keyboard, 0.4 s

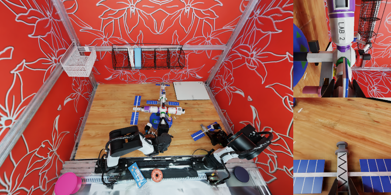R 466 846 362, -36 54 76, 90 -1 43, 16. L 114 709 393, 10 4 99, 2 -100 3, 28. Camera 863, 0 77 64, 100 -1 0

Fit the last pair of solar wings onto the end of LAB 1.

R> a1 r25 w1 i1 x16 L> z11
